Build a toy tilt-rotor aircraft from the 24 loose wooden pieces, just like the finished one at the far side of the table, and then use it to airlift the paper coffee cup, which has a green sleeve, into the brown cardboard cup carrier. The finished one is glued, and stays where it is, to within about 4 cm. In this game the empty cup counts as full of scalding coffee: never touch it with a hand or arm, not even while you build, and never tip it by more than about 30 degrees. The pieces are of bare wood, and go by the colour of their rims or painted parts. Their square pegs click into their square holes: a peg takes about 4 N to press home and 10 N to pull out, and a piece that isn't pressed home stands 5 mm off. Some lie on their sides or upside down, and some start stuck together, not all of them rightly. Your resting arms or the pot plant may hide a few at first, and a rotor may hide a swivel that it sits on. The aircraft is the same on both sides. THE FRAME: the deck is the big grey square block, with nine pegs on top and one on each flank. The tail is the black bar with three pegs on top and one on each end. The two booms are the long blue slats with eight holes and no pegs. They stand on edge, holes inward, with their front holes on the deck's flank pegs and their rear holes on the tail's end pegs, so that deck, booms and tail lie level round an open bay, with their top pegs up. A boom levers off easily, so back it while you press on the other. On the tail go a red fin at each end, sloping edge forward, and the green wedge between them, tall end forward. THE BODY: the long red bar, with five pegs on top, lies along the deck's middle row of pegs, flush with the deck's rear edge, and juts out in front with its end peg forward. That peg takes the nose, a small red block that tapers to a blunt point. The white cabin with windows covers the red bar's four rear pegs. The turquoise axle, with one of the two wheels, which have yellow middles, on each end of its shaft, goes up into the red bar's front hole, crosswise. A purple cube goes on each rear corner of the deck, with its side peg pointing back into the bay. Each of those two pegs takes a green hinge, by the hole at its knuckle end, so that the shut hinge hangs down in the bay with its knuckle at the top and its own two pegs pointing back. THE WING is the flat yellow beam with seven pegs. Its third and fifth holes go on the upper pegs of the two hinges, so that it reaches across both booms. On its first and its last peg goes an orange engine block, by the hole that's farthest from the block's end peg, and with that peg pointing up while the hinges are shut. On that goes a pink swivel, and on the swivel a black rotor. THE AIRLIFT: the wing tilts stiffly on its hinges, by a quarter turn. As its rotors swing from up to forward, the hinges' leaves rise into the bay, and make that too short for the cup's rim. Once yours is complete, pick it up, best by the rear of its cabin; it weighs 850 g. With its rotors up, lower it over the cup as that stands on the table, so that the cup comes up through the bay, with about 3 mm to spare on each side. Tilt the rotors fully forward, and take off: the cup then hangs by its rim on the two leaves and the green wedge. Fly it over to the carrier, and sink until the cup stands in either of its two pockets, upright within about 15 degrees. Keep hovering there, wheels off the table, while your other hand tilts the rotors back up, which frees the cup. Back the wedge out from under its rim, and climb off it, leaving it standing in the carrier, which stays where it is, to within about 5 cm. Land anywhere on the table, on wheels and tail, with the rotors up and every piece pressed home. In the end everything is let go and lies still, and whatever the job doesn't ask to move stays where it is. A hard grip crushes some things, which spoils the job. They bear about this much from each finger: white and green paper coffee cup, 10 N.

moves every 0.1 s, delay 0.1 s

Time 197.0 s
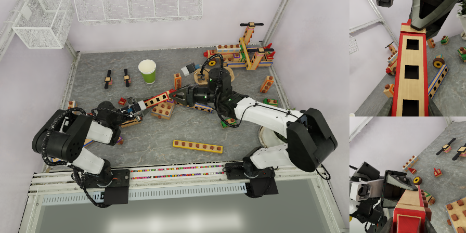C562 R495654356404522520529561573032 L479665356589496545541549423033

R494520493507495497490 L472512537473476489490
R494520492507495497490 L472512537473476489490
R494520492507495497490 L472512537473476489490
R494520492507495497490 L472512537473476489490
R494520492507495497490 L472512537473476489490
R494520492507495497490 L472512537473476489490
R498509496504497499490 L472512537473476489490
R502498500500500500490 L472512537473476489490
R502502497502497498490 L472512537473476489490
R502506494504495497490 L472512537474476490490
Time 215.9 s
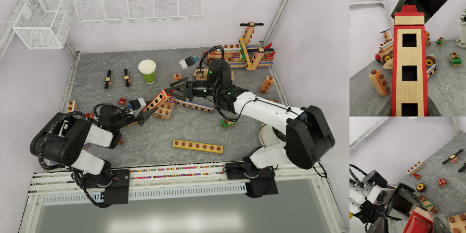C562 R493646358403517515523556580055 L479670355588502548546524415032

R499497501 L500503500
R500498501 L500503500
L500503500
L500503500
L499503500
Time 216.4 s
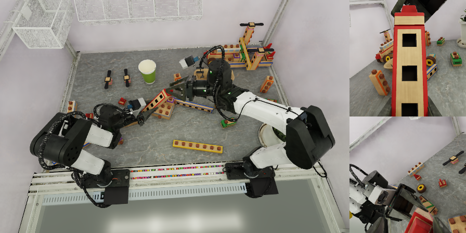C562 R493646358403516515522555581055 L479670355587502549547524415032

L499503500
L500503500
L496489502493502497490
L490475504488504494490
L489468506489504493490
L489463500488507492490
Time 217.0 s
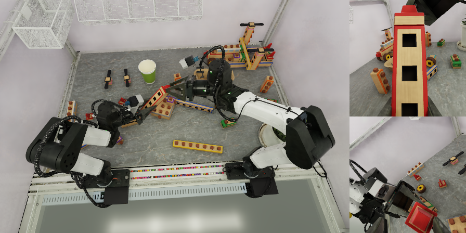C562 R493646358403516515522555581055 L476663358587500550549517415032

L490469494483509493490
L488468491480509493490
R506499499 L488464486481509493490
R512498498 L488465482480510493490
R517497496 L487468480478510494490
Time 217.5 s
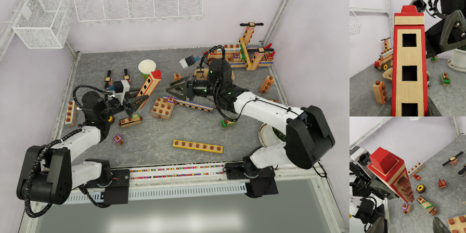C562 R494646359403516516522554581055 L471647355590497544544500410032

R514497493 L492480485482508496490
R522499490498500500500 L492479482480507495490
R532502490496501500500 L492477480478506494490
R532504491495501500500 L491476482480504495490
R519509501491505503500 L493476488480502493490
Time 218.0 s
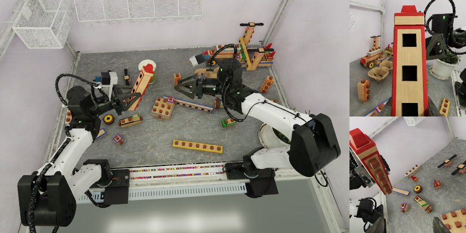C562 R504643360403514520525554580055 L466636349592497539537479410032

R505517510487508506500 L495484495476500492490
R500523518483511509500 L498498513473495491490
R499522525482514512500 L501505526474491490490
R500513523485515513495 L505514536479487492490
R502505520488514514495 L507519540484486493490
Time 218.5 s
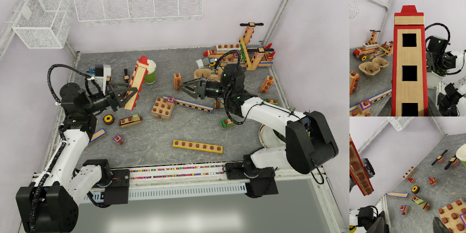C562 R506653366405511530528571564052 L467637355589500545539447425032

R503499517490513514500 L507520541490485495490
R504499515491512515500 L507519538494484495490
R505501513490511515500 L509522535495485495490
R505502512490511515500 L510524533496485495490
R504498508493508511500 L505513523499488496490
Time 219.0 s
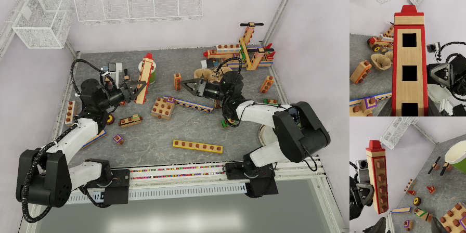C562 R507655371409502541525582551051 L471651369581506558547432443032

R505496507494508512500 L508510521499489494490
R506497505493508514500 L514508520498491491490
R506502505492508514500 L518512519496492491490
R509503504490509517500 L523509516492496488490
R510498504489510520500 L526497514492498484490
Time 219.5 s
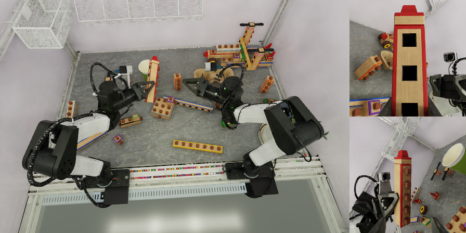C562 R510657374413495549517590541051 L478662376576510564545421458032

R513494501489509524500 L530484510493503481490
R514492500490509525500 L531473508493507480490
R511490499493507520500 L521467506499506483490
R503486503496505516500 L520467502499507485490
R496483506498504513500 L520472499498509486490
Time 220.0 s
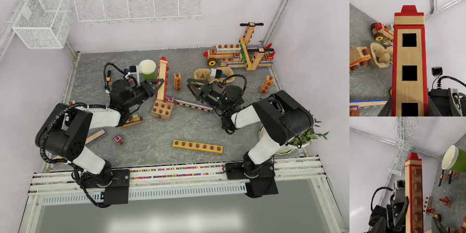C562 R513657374419484557501596529051 L487660379580504560529409469032

R492487509498503510500 L522476497497511487490
R493489509499503508500 L517479497500509490490
R496489507500502506500 L515480496500508491490
R498491503500502505500 L514480495501508492490
R498492502501502504500 L515480495501508493490
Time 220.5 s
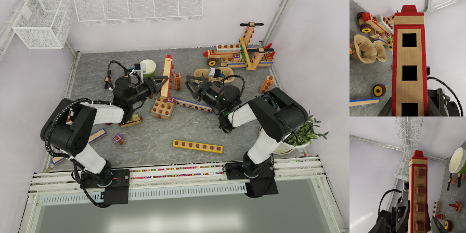C562 R511656376421481558497596527051 L492658379584501554518405475032

R498493502501502503500 L514481496502508493490
R498494502501501503500 L514482496501507493490
R499495502 L514483496501507493490
R500496501 L511484496502506494490
R500498500 L508484496504505495490
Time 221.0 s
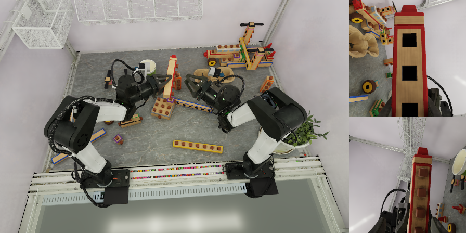C562 R511654377422479559494596527051 L496657379587499549510403480032

L505484497505504496490
L505485498506503497490
L504485498507503498490
L504485498507502498490
L503487498506502498490
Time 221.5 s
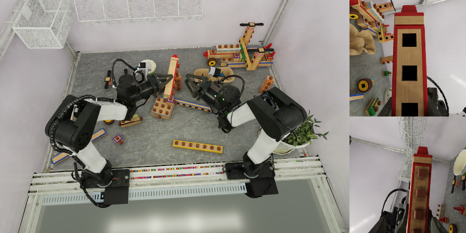C562 R511654377422478559494596527051 L496655379588497548508403479032

L502491498505501499490
L501496499503501500490
hold
hold
hold
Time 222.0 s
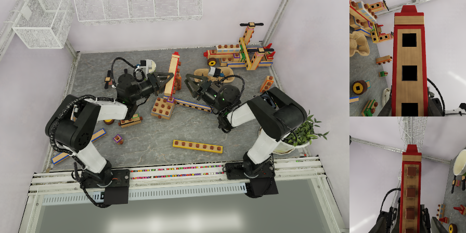C562 R511654377422478559494596527051 L497653378589494546507404475032

hold
hold
R495504504497501501500
R491509508495503502500
R491508508495503502500
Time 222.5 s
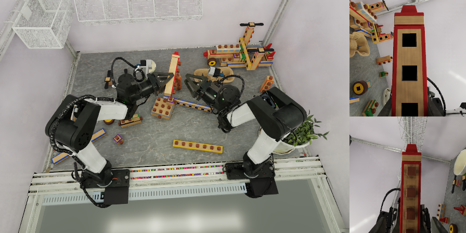C562 R509654377422478559493596527051 L497653378589494546507404474032

R495505507496503502500
R498497508499503502500
R495492509501502502500
R490493511
R488497513
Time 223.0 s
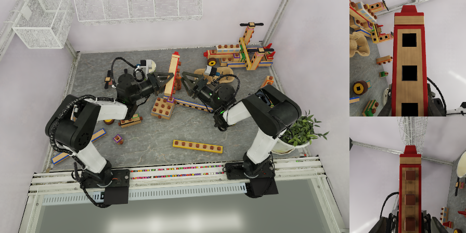C562 R505651380424475560490596528051 L497653378589494546507404474032

R487501514
R488506514496501498500
R490509511496501498500
R492510510496501497500
R491510509496501497500 L501501498
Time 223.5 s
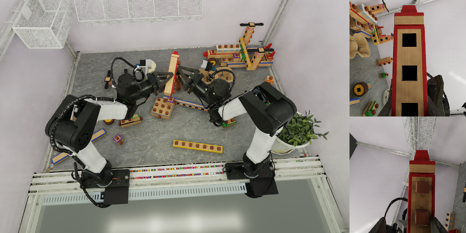C562 R502649384425473561489595529051 L496653379588494548507404474032

R490509509496500497500 L502501497
R489508508496500497500 L503501496
R490508506497500497500 L504501495
R490508505497499497500 L505501493499504500490
R488507505497499497500 L505502492499504500490
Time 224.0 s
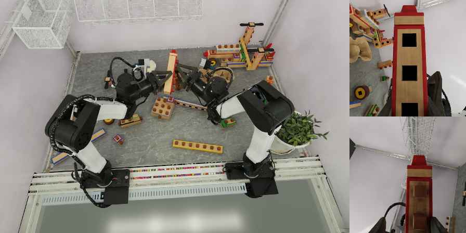C562 R501649386427474562489595528051 L495653380587494550508404474032

R489507504497498497500 L505502492499504500490
R489507502497498497500 L506502491499504500490
R490507500498498497500 L507502491499505500490
R491507499498498497500 L507502490499505500490
R491507499498498497500 L507502490499505500490
R491507499498498497500 L507502490499505500490
R491507499498498497500 L507502490499505500490
R491507499498497497500 L507502490499505500490
R491507499498497497460 L507502490499505500490
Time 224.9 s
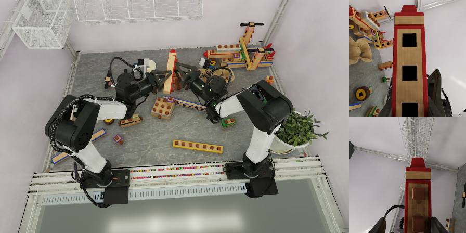C562 R501649387427474563490596527051 L495653381586494551508404474032

R491507499498497497460 L507502490499505500490
R491502497500497498468 L506504491498505501490
R491500496501496499487 L506504491499505501490
R491499496501496499488 L506504491499505501490
R491499496501496499488 L506504491499505501490
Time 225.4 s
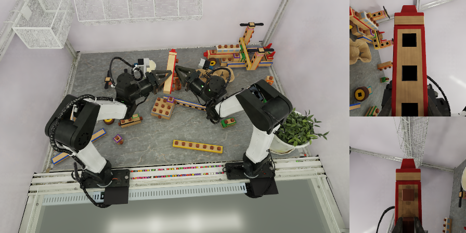C562 R500652388427477565492596525018 L495652381586493550508404473032

R491500496501497499490 L506504491499505501490
R491500496501496499490 L506504491499505500490
R491500496501496499490 L506504491499505500490
R492500496501496499490 L506504491499505501490
R492500496501497499490 L506504491499505501490
R492500496501496499490 L506504491499505501490
R492500496501496499490 L506504491499505500490
R492500496501496499490 L506504491499505500490
R492500496501497499490 L506504491499505501490
R494499497500498499540 L506504491499505501490
R497499498500500499540 L506504491499505501490
R497497498501500500532 L506505491498505501490
R496493495503499501505 L506508493497504501490
R496493495503498501500 L505508493497504501490
R496493495503498501500 L505508494497503501490
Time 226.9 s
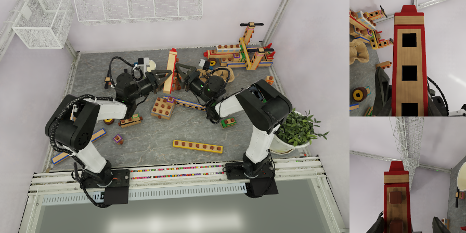C562 R501653389428479566493597523055 L495651380587492549507404472032

R501494491503498501500 L505508493497503501490
R507496488503498500500 L505508494497503501490
R510498483503497500500 L505508494497503501490
R513499479503497500500 L504508494497503501490
R513499479503496500500 L502506497
R511498480503496500500 L499504500
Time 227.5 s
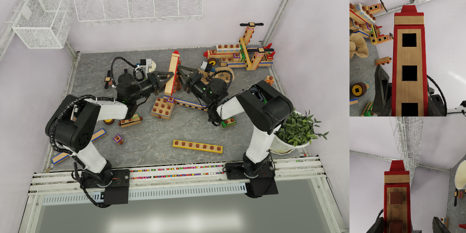C562 R504654386428478566493597524055 L498652377590493544506404473032

R510497481503496500500 L496503504499497500490
R509498483502496500500 L494503507499495500490
R508499484501496500500 L493501510499494500490
R510500486 L492499512500493499490
R513502488500499500500 L491496512501493499490
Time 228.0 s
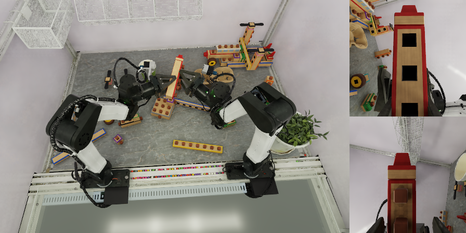C562 R504656381424479562493597524055 L499654375591495541506403475032

R514501491 L492496511501494499490
R513498493 L494495508502495499490
R512496495 L495496506502497499490
R512496497 L496496504
R512496498 L497496502
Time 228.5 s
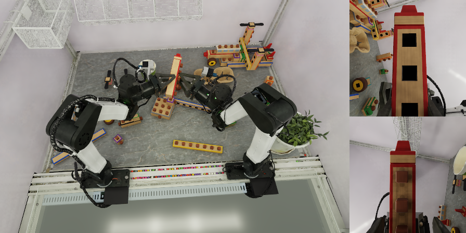C562 R504656379423479560493597524055 L498654377589495545507403476032

R512497498 L499496500
R510496499 L500496499
R506497499 L500497499
R503498500 L500497499
R502499500
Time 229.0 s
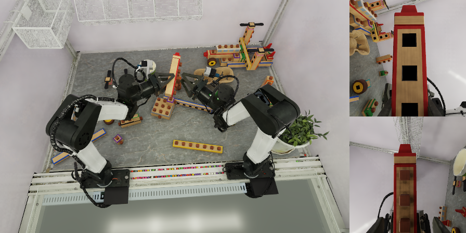C562 R507656379424479561492597524055 L498653378589494545507404474032

R502498501
R502498500
R501498500
R501498500
R500497500
R500497500
R500497500
R500497499
R500497499
R500497499
R500497499
R500497499
R500497500
R500497500
R500497500
R500497500
R497495502
R494492504502500501500
R493491505503500501500
R494490506503501502500
R493493508
R490495509
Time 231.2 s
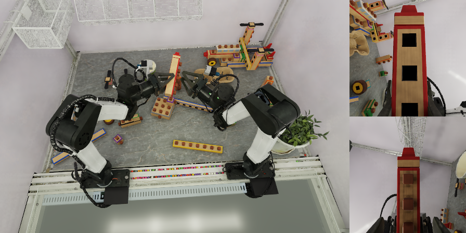C562 R507654380425477562491596526055 L498653378589494545507404474032

R486496511
R483500512
R485507511498499498500
R486513511496500496500
R486515511495500496500
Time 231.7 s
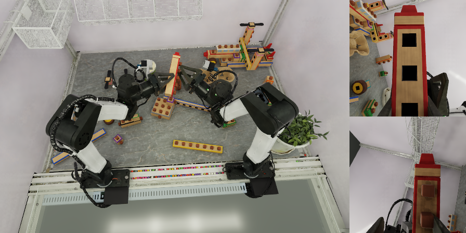C562 R504648382426471561488594530055 L498653378589494545506404474032

R485515512495500496500
R484515512495500495500
R484516512494499495500 L502501499
R484515512494499495500 L503502498
R485517512494499495500 L502503498
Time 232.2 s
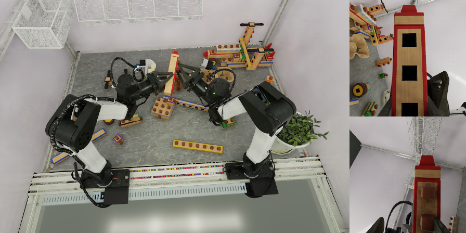C562 R502647384427469561487594531055 L496652379588493548507404473032

R486518510494500495500 L503504497
R487518509494500495500 L504504496498502501490
R488518508494499495500 L504504496498502501490
R488518508494499494500 L504504496498502501490
R488518508494499494500 L504504496498502501490
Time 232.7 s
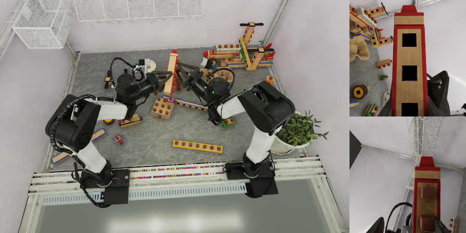C562 R502647385427469561487594531055 L496652380587493549507404473032

R489518507494499495500 L504503495498503501490
R490517504494499495500 L504502494499504501490
R491515502494498496500 L505501493500505500490
R492513500495498496500 L506498492501505500490
R492512500495497497500 L506498492501505500490
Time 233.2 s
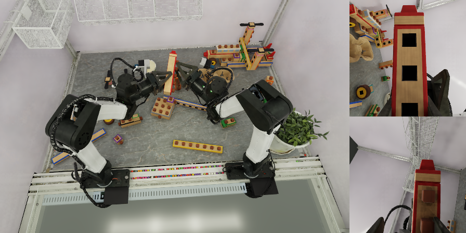C562 R501648387428471563489595530055 L495654381586495551508403476032

R492512500495497497500 L506497492501505500490
R492511500495497497460 L506497491501505500490
R492511499495497497460 L506497491501505500490
R493506498497497498464 L506499493501504500490
R494501496499497499484 L505503495500504500490
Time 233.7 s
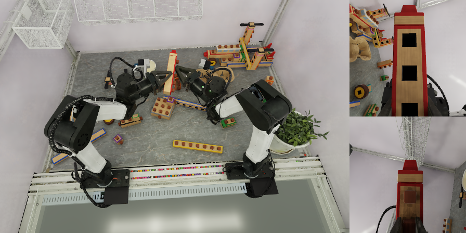C562 R501651388427476564491596527013 L495652380587494549508404474032

R494500496500497499488 L505503495499504500490
R494500496500497499488 L505503495499503500490
R494500496500497499488 L505503495499503500490
R494500496500497499490 L505503495499503500490
R494500496500497499490 L505503495499503500490
R494500496500497499490 L505503495499503500490
R494500496500497499490 L505503495499503500490
R494500496500497499490 L505503495499503500490
R494500496500497499490 L505503495499503500490
R494500496500497499490 L505503495499503500490
R494500496500497499490 L505503495499503500490
R495500495500497499490 L503502496499503500490
R496501493500496499490 L500501498
R496501492500496499490 L498501499
R496501492500496499490 L499501499
R496501492500496499490 L499501498
R497501492500496499490
R496501492500496499490
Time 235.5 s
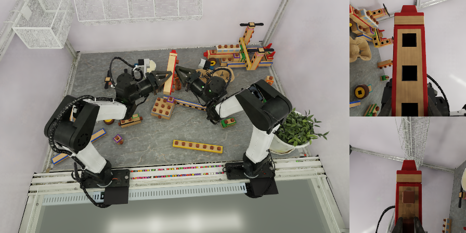C562 R501651388427476564492596527013 L495652380587494549508404474032

R497501492500496499490
R497501493500497499490
R497501493500497499490
R498500493500497500490
R498500494
R498500495
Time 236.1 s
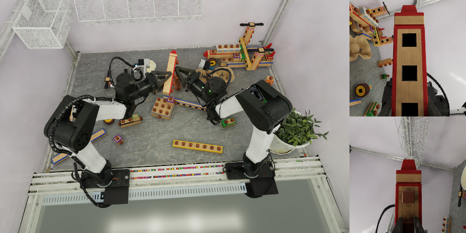C562 R501652387427476564492596526013 L495653379588494547508404474032

R497500496
R497500496
R498499497
R498499497
R498499497
R498500495500497500540
R498501494500497499540
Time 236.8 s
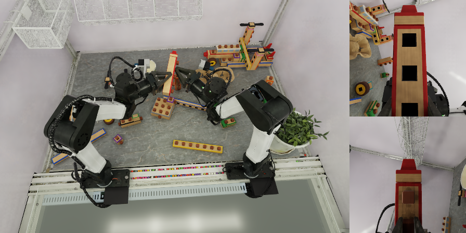C562 R501652386426476563491596526023 L495653379588495546507403475032

R498501495500498499532 L501499502
R499509500497500498505 L502495501504498499490
R498509502497500498500 L501495502504497500490
R498510502496500498500 L501495502505497500490
R501511500496500498500 L501495502505497500490
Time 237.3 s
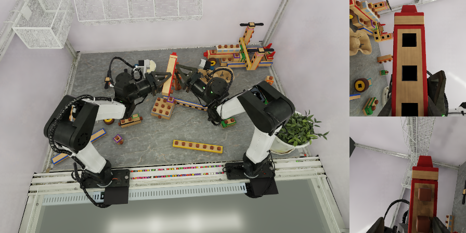C562 R501649385426474561490595528055 L495654379589496546506403478032

R504512498496500498500 L501495502505497500490
R503512498496500498500 L501495503505497500490
R504512499497500499500 L500495504505495500490
R505511500497501499500 L500494505505495499490
R506511500497501500500 L499494506505494499490
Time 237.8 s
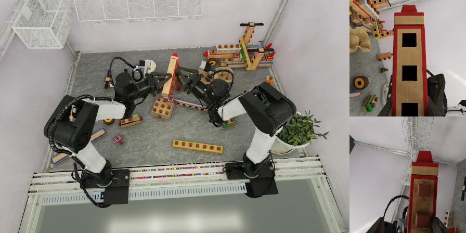C562 R501650382423474559490595528055 L495654378590496543506402479032

R508511501496502500500 L499494507505494499490
R509510502496503500500 L499494508505493500490
R510510504496505500500 L498494508505493500490
R509509506496505500500 L497494510505492500490
R508509508496505500500 L495494511506492499490
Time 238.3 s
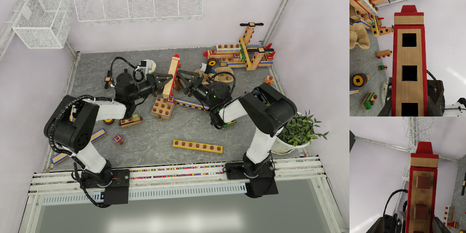C562 R502651379422474557489595528055 L497654376591496541506402479032

R507509509496505500500 L495494512506491499490
R507509509496505500500 L495494512506491499490
R507509509496505500500 L495494512506491499490
R507508509496505500500 L495494512506491499490
R507508509496505500500 L495494512506491499490
R507509509496505500500 L495494512506491499490
R507509509496505500500 L489493513506491499490
R507508509496505500500 L484493513506491499490
R507508509496505500500 L484493513506491499490
R507508510496505500500 L481492514506490499490
R508508511496506500500 L479492515506489499490
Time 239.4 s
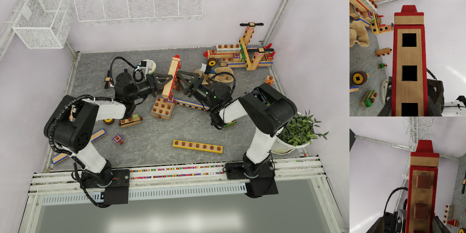C562 R502651378421474555488595528055 L496654376592496539505402479032

R508508511496506500500 L477492516506489499490
R508507511496507500500 L476491516505489499490
R508507511497507500500 L473491517505488499490
R507507510497506499500 L472491519505487499490
R506506509498505499500 L474490518505486499490
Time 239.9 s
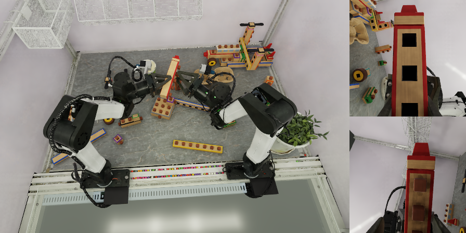C562 R502652379422475557488596526055 L494654375593497536505402478032

R505505507498504499500 L477491517505486499490
R503503504 L479492516505486499490
R501502502 L480493516505486499490
R500501501 L480494517504486499490
L480493518505486499490
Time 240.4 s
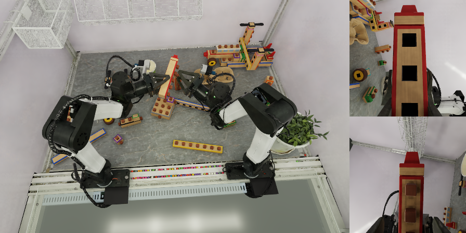C562 R503653380424476560490596525055 L493654375593496536505403478032

L480493518505486499490
L482493516505487499490
L488493513505489499490
L493494511504491499490
L496497509502493499490
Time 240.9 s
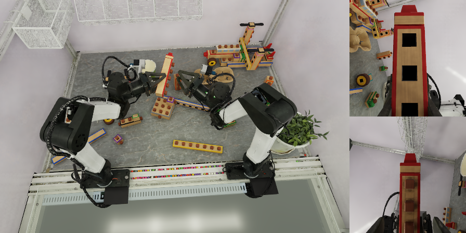C562 R503653380423477560490596525055 L489652378590494543506403475032

L497499506501496500490
L499500503
hold
hold
hold
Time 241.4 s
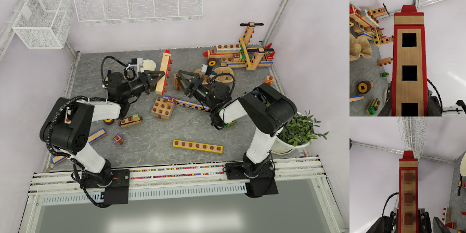C562 R503653380423477560490596525055 L488652379588494547507404474032

hold
R494498502
R489497504
R485495507501500501500
R482492508
R481491508
R482491508
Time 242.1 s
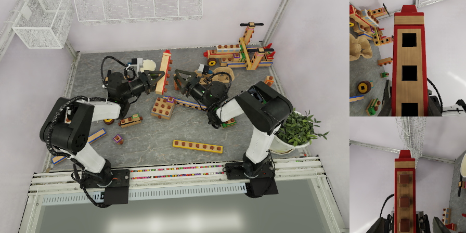C562 R498653382423477560490596525055 L488652379588494547507404474032

R483490510
R484491510
R488493509
R489494508
R490494507
